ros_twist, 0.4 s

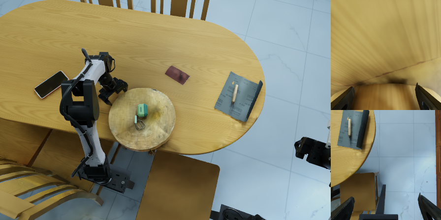R 279 -353 305, 47 1 -88, 0 -100 -1, 92. L 351 395 23, -9 -24 -97, 92 -38 1, 87. Camera -4 32 967, 36 12 -92, 32 -95 0

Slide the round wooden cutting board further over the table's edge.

right_twist: {linear: {x: 0.000, y: 0.000, z: 0.000}, angular: {x: 0.00, y: 0.00, z: 0.00}}
right_gripper: {position: 0.092}
left_twist: {linear: {x: 0.003, y: 0.081, z: 0.010}, angular: {x: 0.24, y: 0.02, z: 0.03}}
left_gripper: {position: 0.087}
